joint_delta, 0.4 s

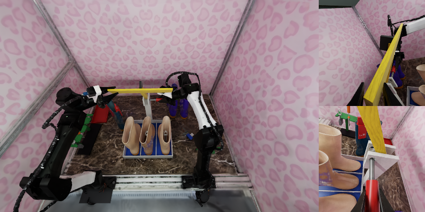R joints 13 111 121 -66 -53 -69, 405 -80 314, 14 86 -49, 96 -1 26, 21. L joints -3 71 76 5 60 23, 321 141 477, 44 -89 9, -74 -42 -52, 29. Camera -112 -82 889, 63 1 -78, -1 -100 -2

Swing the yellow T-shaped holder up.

R503498496508501504479 L517731735616528067499
